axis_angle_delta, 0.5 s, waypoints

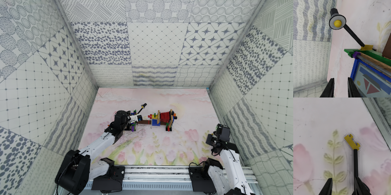R 189 -389 79, 42 -28 -86, -44 -90 7, 34. L 353 194 152, 85 -19 -49, -52 -17 -84, 22. Camera -95 65 906, 62 1 -78, 1 -100 0

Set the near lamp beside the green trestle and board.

right position: -2.1 -1.6 -1.4; rotation: -0.87 0.42 -0.24 6.3; gripper: 3.4
left position: 0.0 0.0 0.0; rotation: -0.56 0.35 0.75 0.1
